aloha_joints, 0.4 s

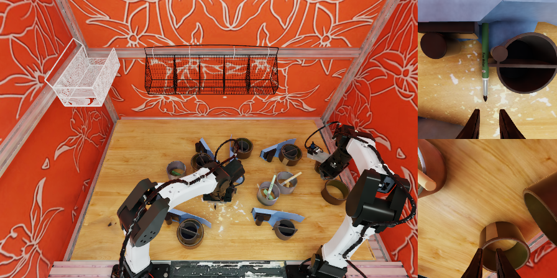R joints -17 107 89 -71 -1 -54, 338 -406 99, 2 1 -100, 60 -80 1, 16. L joints -51 106 78 -54 -8 -46, 256 35 69, 20 -2 -98, -6 -100 1, 23. Camera -126 68 894, 64 0 -77, 0 -100 0
[-0.881, 1.849, 1.365, -0.947, -0.138, -0.804, 0.25, -0.303, 1.862, 1.545, -1.232, -0.010, -0.946, 0.18]

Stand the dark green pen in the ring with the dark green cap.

[-0.880, 1.844, 1.352, -0.959, -0.134, -0.800, 0.25, -0.304, 1.827, 1.513, -1.253, 0.003, -0.949, 0.17]
